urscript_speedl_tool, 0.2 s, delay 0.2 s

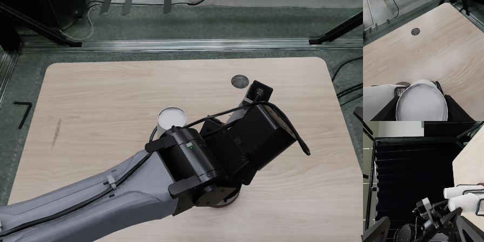R 276 403 315, -82 0 58, -1 100 -2, 91. L 74 514 308, 21 68 70, 88 18 -44, 59. Camera 718, -2 83 56, 100 3 0

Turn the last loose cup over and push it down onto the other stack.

speedl(in_tool([0.000, 0.000, 0.000, 0.00, 0.00, 0.00]), a=5) # right
rq_move(1) # right
speedl(in_tool([-0.016, -0.026, 0.000, 0.01, -0.03, -0.04]), a=5) # left
rq_move(97) # left
